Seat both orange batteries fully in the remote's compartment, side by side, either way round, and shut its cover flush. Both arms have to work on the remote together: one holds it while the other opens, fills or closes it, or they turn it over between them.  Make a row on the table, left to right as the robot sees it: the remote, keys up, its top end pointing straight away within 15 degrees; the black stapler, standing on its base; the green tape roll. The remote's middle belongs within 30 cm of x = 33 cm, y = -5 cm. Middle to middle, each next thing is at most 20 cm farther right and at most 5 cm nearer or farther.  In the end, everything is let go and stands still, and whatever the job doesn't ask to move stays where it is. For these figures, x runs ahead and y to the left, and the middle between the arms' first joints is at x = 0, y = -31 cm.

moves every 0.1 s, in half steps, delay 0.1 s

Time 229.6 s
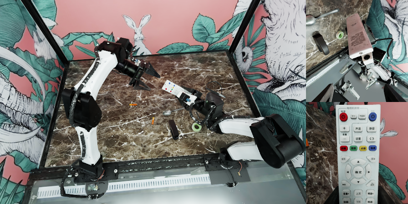C559 R528674373431514571551439561048 L500647365584549477554421528072

R489436485529484508490 L519490512464486499500
R489440487525486508490 L517492511464486499500
R489444489523490510490 L517492511464486499500
R491446491521490510490 L515492511474490498500
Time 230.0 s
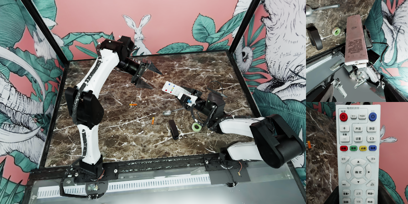C559 R527673372428511569548437561048 L502646367585546476552427544072

R493446491521492510490 L513492509476492498500
R495452494517494507490 L513492509480492496500
R496462496514496505490 L513494509484494497500
R498476500508498505490 L511496507488496497500
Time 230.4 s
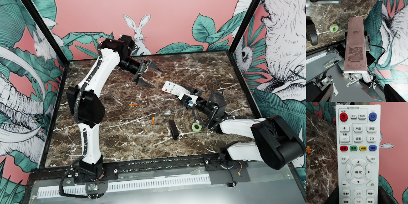C559 R526668371425505567548434558048 L503645369586545476550432554072

R500490504 L510498505494500496500
R499496506 L508498505
R499500506 L508498505
R500502504 L508498505
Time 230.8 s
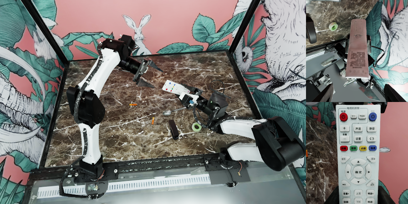C559 R526665370425501566548433556048 L503645369587544476549434556072

R500502504 L506500504
R500502504 L504498504
R500502504
R500502504
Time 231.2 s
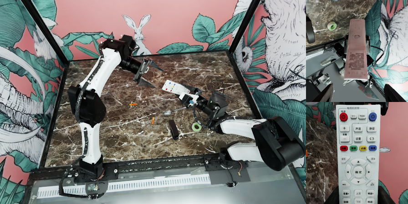C559 R526665371425501566548433556048 L504645369587542475548433557072

R500504502
R500504500
R500506500
R500504500
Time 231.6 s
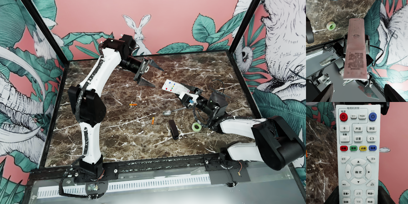C559 R526665371425501566549433556048 L504645370587542475548433557072

hold
hold
hold
hold
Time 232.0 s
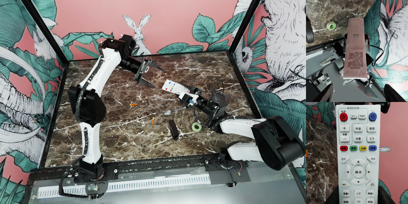C559 R526666371425502566548434557048 L504645369587542475548433557072

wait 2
L508506497
L515510491
L529520484
L536520481
L534504481506498497500
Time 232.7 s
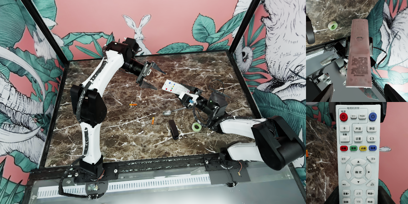C559 R526666371425502566548434557048 L507650368587542472550436558072

L527488488512496495500
L521482494512496495500
L518482498512496497500
L516486497510496499500
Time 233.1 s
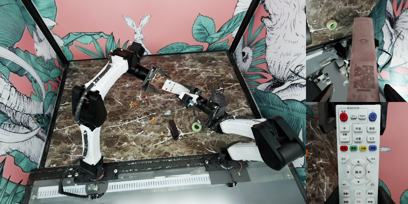C559 R526666371425502566548434557048 L512652366587541472549435558072

L513490493508496501500
L506488495508496501500
L506486495508494501500
L506486495510494501500
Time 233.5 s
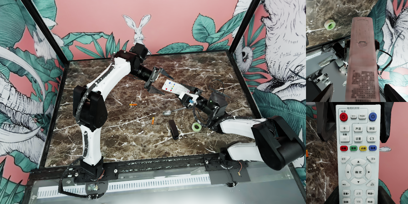C559 R526666371425502566548434557048 L515653365587540472549435558072

L504486494510496501500
L502484498510496501500
L498484502510494501500
L496484502510494501500
